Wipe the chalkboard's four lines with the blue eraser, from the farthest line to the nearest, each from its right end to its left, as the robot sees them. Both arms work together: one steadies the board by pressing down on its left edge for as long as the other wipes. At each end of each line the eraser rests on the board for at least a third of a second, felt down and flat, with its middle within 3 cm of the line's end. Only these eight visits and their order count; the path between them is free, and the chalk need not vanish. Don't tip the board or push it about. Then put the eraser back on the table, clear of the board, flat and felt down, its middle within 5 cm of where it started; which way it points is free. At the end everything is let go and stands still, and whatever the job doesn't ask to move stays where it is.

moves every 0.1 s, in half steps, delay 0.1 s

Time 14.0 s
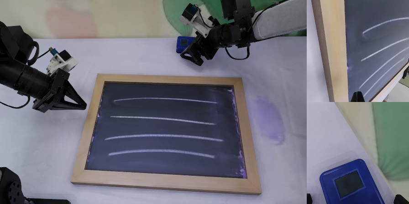C556 R522631390444566550554484582095 L454621327571571496570429494000

R504506502499506498500
R504506502499506498500
R503506500
R503504500
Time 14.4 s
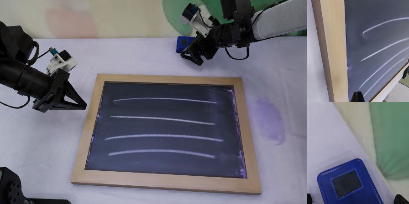C556 R523631391445566551556483581095 L454621327571571496570429494000

R503504498
R503504498
R500504497
R500504497
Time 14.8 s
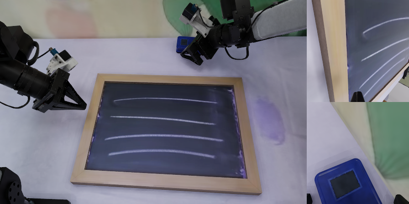C556 R523631391446566552557483581095 L454621327570571496571429494000

R500504490497500502500
R499504486492500503500
R500506476488500504500
R497506468482500503500
R496506456476500498500
R494504447470498489500
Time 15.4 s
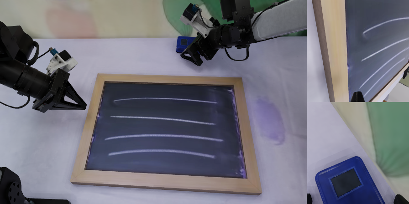C556 R523632390446567551558486580095 L454621327570571496571430494000

R492502437464500484500
R492502434462500481500
R497502441467500485500
R503500446469500485500
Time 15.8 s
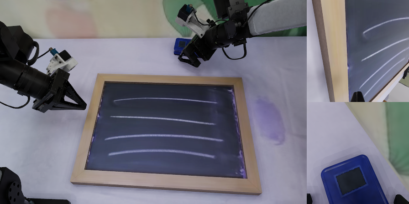C556 R521632386450574544557490581095 L454621327570571496571430494000

R505500449472502485500
R505498449472502485500
R505498452475500486500
R502490459479500488500
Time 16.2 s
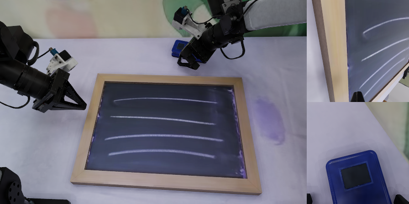C556 R520633381455581537557495582095 L454621327570571496571430494000

R502484469482500488500
R502482476487500492500
R503482483491500494500
R505486486495500496500
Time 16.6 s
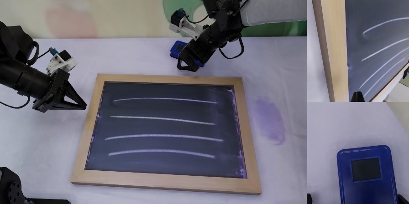C556 R520633378458586530557498582095 L454621327570571496571430494000

R503486490
R501484494
R501482494
R500482497
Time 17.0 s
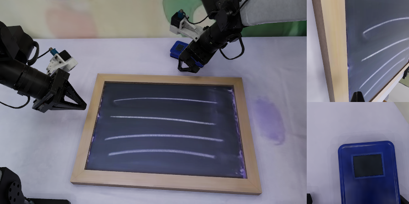C556 R520634377460587529557499582095 L454621327570571496571430494000

R500482500
R498482501
R498482504
R498484504
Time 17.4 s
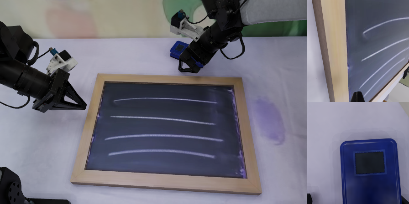C556 R521633376460588528557500582095 L454621327570571496571430494000

R498488504
R500494503
hold
hold
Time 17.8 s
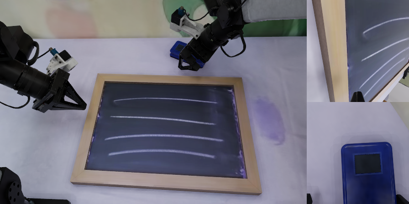C556 R521631376460587529557499582095 L454621327570571496571430494000

hold
R500502503 L502508499
R499502506500498500500 L500514497498500501500
R497502512500494500494 L499530496496500505500
R496504515500490500494 L498540497497500507500
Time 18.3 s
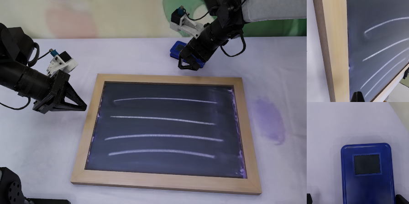C556 R520630377460587529557499582093 L454622327570571496571430494000

R499514508497490500500 L498540497496502505500
R502530499492490499493 L498540497495502506500
R503544490488492497493 L499534498496502505500
R503546490488492497500 L499532498496502505500
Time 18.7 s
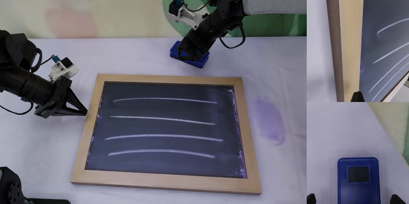C556 R519626380458585532554495584084 L453627326568573495573431495000

R504544492489494498500 L500528497
R504540492490496500490 L502526499496502505500
R504540492490496500490 L502526496496502505500
R504540492490498500494 L504526495495502504500
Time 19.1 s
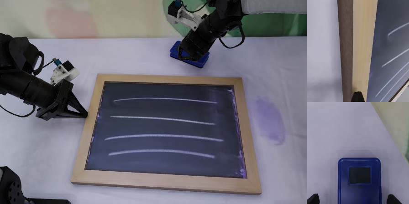C556 R519627380458585531553496585076 L452630326567574495574433495000

R504540492490498500489 L503524493
R505534494490498500490 L503524493495502504500
R505524494493498500460 L501524492495502504500
R503524488492498499460 L501524492494502505500
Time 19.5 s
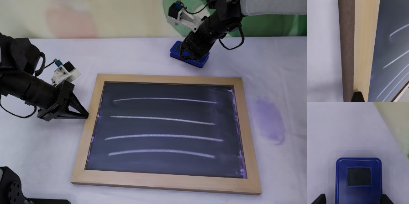C556 R519628381457585530552497585055 L453630326567574496574433496000

R503524483490500497460 L499524491494502505500
R506524484492500496474 L499524491494504505500
R509524489494502492486 L499524491494504505500
R512524489494504492500 L499524491495504506500
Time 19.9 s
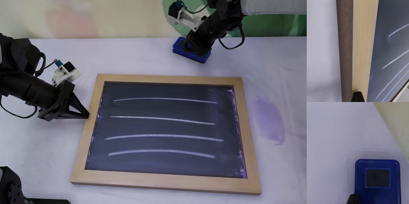C556 R518628381454584528551499586000 L453630326568573495573431496000

R512522489494504492500 L496522491496504508500
R513522491494504492500 L493522490497504510500
R512522489494502495500 L493522490497504510500
R512520489494502495500 L493522490497504510500
R510520490495502494500 L493522490497504510500
R509520489495502494500 L493522490497504510500
R509520491495502494500 L493522490497504510500
R510520490495502494500 L493522490497504510500
R510520490495502494500 L493522490497504510500
R510520490495502494500 L493522490497504510500
R511520492495502494500 L493522490497504510500
R511520492495502494500 L493522490497504510500
R511520492495502494500 L493522490497504510500
R509518491495502494500 L493522490497504510500
R509518491495502494500 L493522490497504510500
R504496492496504495500 L493522490497504510500
R500472493496504495500 L493522490497504510500
R499452488496508495500 L493522490497504510500
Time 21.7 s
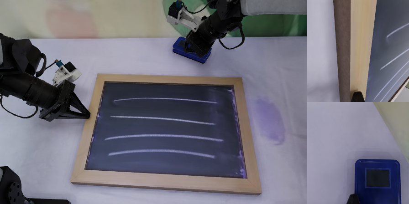C556 R518628381455585528551499586000 L454630326569572495572431496000

R499430486496510498500 L493522490497504510500
R521414485501510504500 L493522490497504510500
R544398486506512508500 L493522490497504510500
R538388502517508513540 L493522490497504510500
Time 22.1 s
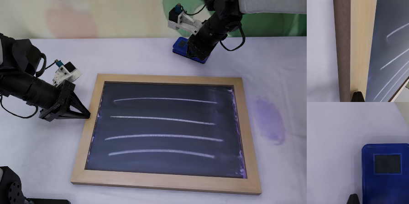C556 R521630375462590521554503584000 L454630326569572495572431496000

R528382522524508517540 L493522490497504510500
R511392532527504517540 L493522490497504510500
R500408527526500516518 L493522490497504510500
R496414525526498516511 L493522490497504510500
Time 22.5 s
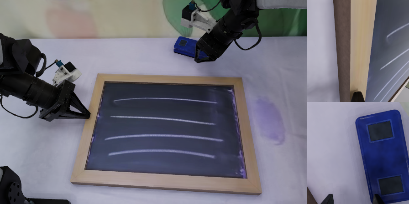C556 R529627373464591521559505581051 L454630326569572495572431496000

R497410530527498517500 L493522490497504510500
R499404533530498518500 L493522490497504510500
R494404536530498518500 L493522490497504510500
R485404538530496518538 L493522490497504510500
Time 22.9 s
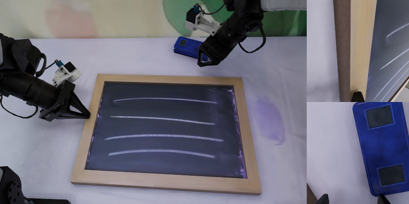C556 R532628371465592520560506580057 L454630326569572495572431496000

R476402539531494519538 L493522490497504510500
R474400539531494519520 L493522490497504510500
R474402539531494519500 L493522490497504510500
R474400539531494519500 L493522490497504510500
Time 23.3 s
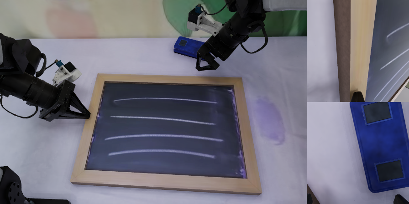C556 R532628371465591521560505580094 L454630326569572495572431496000

R477408536529494516500 L493522490497504510500
R482426530522496514500 L493522490497504510500
R488454521516498508500 L493522490497504510500
R494480512508500504500 L493522490497504510500
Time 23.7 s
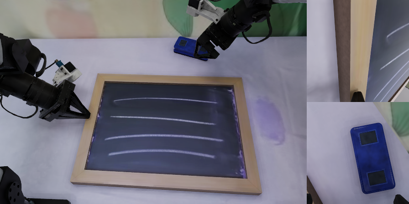C556 R530617375458586529558500581094 L454630326569572495572431496000

L493522490497504510500
R502504499 L493522490497504510500
R502504499 L493522490497504510500
R502504499 L493522490497504510500
R502504499 L493522490497504510500
R502504499 L493522490497504510500
R502504499 L493522490497504510500
R502504499 L493522490497504510500
R502504499 L493522490497504510500
R502504499 L493522490497504510500
R495512506501500502500 L493522490497504510500
R489520515506498505500 L493522490497504510500
R476538532515496511500 L493522490497504510500
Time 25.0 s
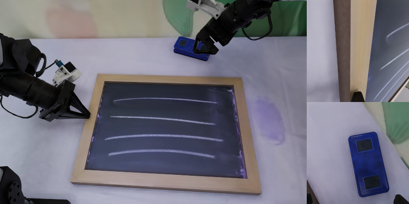C556 R529615377457584532558499581094 L454630326569572495572431496000

R468556541519494516500 L493522490497504510500
R469562532515494514500 L493522490497504510500
R468566528511496512500 L493522490497504510500
R472554525510496510500 L493522490497504510500
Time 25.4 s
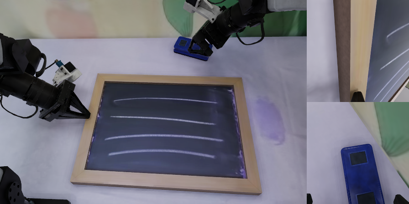C556 R526620382452579539557495582094 L454630326569572495572431496000

R473548524510496510500 L493522490497504510500
R477544516504498509500 L493522490497504510500
R479548508499498506500 L493522490497504510500
R481546504 L493522490497504510500
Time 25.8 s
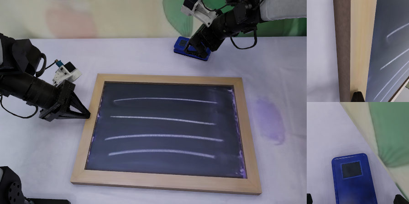C556 R524624386449575543557491582094 L454630326569572495572430496000

R480546500 L493522490497504510500
R480544500 L493522490497504510500
R481538501 L493522490497504510500
R482536503 L493522490497504510500
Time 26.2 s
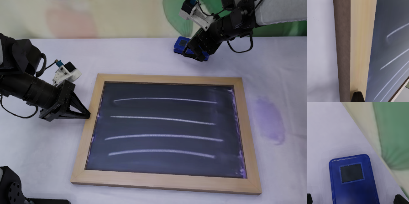C556 R523628387449575543557492582094 L454630326569572495572430496000

R482536503 L493522490497504510500
R484530502 L493522490497504510500
R486524501 L493522490497504510500
R486518501 L493522490497504510500
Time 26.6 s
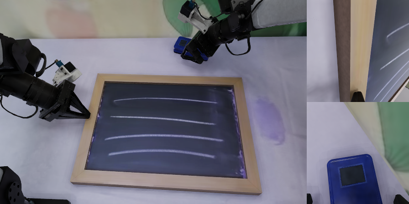C556 R523630387449575542557493582094 L454630326569572495572430496000

R487518499 L493522490497504510500
R489516498 L493522490497504510500
R492510499 L493522490497504510500
R496502501 L493522490497504510500
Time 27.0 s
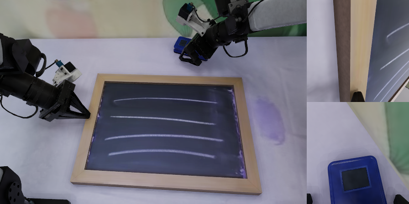C556 R521632387449575541557494582094 L454630326569572495572430496000

L493522490497504510500
L493522490497504510500
L493522490497504510500
L493522490497504510500
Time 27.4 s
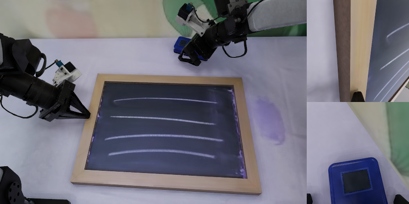C556 R521632387448575541557494582094 L454630326569572495572430496000

L493522490497504510500
L493522490497504510500
R498500494 L493522490497504510500
R496500491497500500500 L493522490497504510500
R489502481491500494500 L493522490497504510500
R486502473486500488500 L493522490497504510500
R490500475486502488500 L493522490497504510500
R497504475484504484500 L493522490497504510500
R507512473483506483500 L493522490497504510500
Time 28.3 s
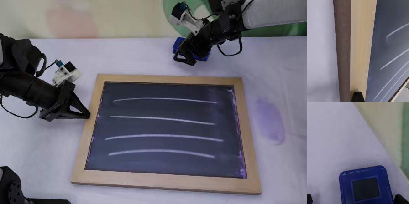C556 R517631385448577538555496584094 L454630326569572495572430496000

R510514473482506481500 L493522490497504510500
R508516474484504482500 L493522490497504510500
R507516473484504482500 L493522490497504510500
R507518473484504482500 L493522490497504510500
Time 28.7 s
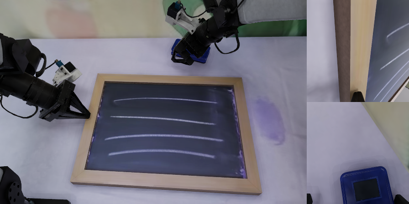C556 R515630383452581534555497583094 L454630326569572495572430496000

R510520473483504483500 L493522490497504510500
R511520477487504485500 L493522490497504510500
R516520481488504487500 L493522490497504510500
R517520483490504490500 L493522490497504510500
